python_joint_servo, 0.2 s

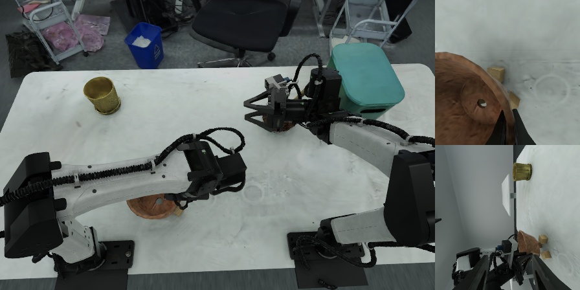R joints 7 85 45 11 -72 63, 312 -109 205, 15 98 -15, -4 -14 -99, 53. L joints -70 101 77 -78 -19 -72, 146 73 102, 24 29 -93, 3 -96 -29, 8. Camera -59 -8 728, 46 -3 -89, -4 -100 1
right.servo_j([0.130, 1.486, 0.787, 0.199, -1.255, 1.107])
right.gripper.move(0.053)
left.servo_j([-1.214, 1.763, 1.352, -1.360, -0.336, -1.250])
left.gripper.move(0.008)

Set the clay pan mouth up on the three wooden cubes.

right.gripper.move(0.052)
left.servo_j([-1.227, 1.782, 1.333, -1.318, -0.356, -1.267])
left.gripper.move(0.000)
